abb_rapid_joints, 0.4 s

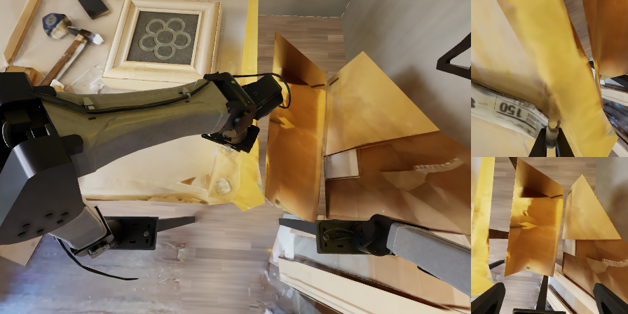R joints -13 76 98 -85 -7 -12, 272 -348 317, 47 2 -88, 3 -100 -1, 92. L joints -54 115 82 -51 -3 -29, 243 3 40, 10 -3 -99, -41 -91 -1, 10. Camera 56 -1 564, 26 1 -97, 2 -100 -1
T_ROB_R: MoveAbsJ [-12.7,75.8,98.4,-84.8,-6.6,-12.3], vmax, fine, tool0;
T_ROB_R: g_MoveTo 92.0;
T_ROB_L: MoveAbsJ [-53.7,115.1,82.0,-51.4,-2.6,-29.4], vmax, fine, tool0;
T_ROB_L: g_MoveTo 9.9;

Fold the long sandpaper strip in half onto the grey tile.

T_ROB_L: MoveAbsJ [-53.8,114.3,82.2,-52.3,-3.0,-30.2], vmax, fine, tool0;
T_ROB_L: g_MoveTo 0.0;
